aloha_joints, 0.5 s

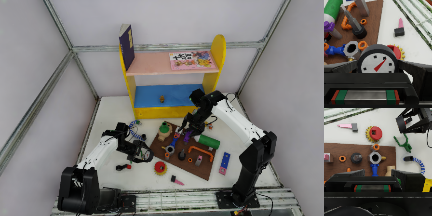R joints 29 105 106 -84 -30 55, 274 -60 220, -14 49 -86, 45 80 38, 54. L joints -9 79 50 -59 50 -74, 195 141 133, -8 -76 -64, -91 32 -27, 57. Camera -118 62 877, 65 -1 -76, -3 -100 -2
[-0.153, 1.380, 0.873, -1.024, 0.881, -1.288, 0.62, 0.501, 1.834, 1.853, -1.469, -0.525, 0.959, 0.58]

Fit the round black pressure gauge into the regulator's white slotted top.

[-0.424, 2.065, 1.528, -1.210, 1.200, -1.773, 0.49, 0.540, 1.842, 1.762, -1.347, -0.534, 1.015, 0.58]
